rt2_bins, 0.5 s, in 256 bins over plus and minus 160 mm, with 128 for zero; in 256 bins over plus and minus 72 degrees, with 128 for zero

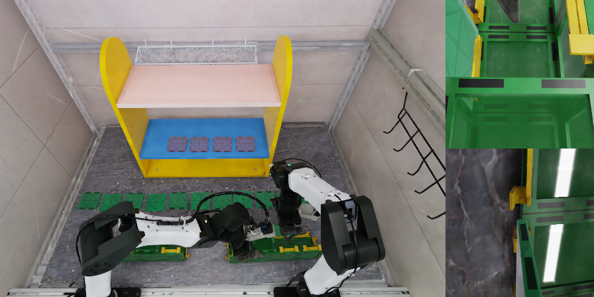R 211 -257 74, -22 -4 -98, -97 -6 22, 93. L 156 -164 79, 3 -74 -67, -100 -4 0, 81. Camera -123 -52 888, 64 0 -77, -1 -100 -1

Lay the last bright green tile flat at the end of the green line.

0 128 128 128 128 128 128 0 128 128 128 128 128 128 68
